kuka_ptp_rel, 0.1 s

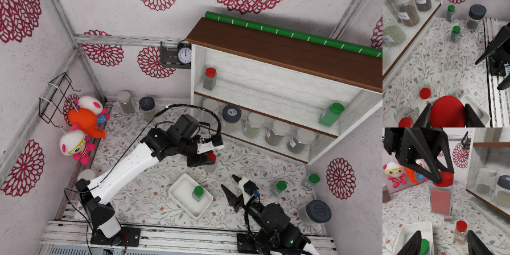R joints 49 14 23 -14 7 2, 169 -140 261, 75 66 -8, 66 -75 0, 54. L joints -46 100 107 -57 27 27, 244 -67 305, 7 -73 -68, -100 -10 0, 41. Camera -91 -3 982, 57 2 -82, 5 -100 1

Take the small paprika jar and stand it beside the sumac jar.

R: PTP_REL {A1 0.09, A2 0.01, A3 0.01, A4 0.01, A5 0.13, A6 -0.07}
R: GRIP(53.8)
L: PTP_REL {A1 0.00, A2 -0.01, A3 -0.06, A4 0.10, A5 -0.01, A6 -0.08}
L: GRIP(27.7)
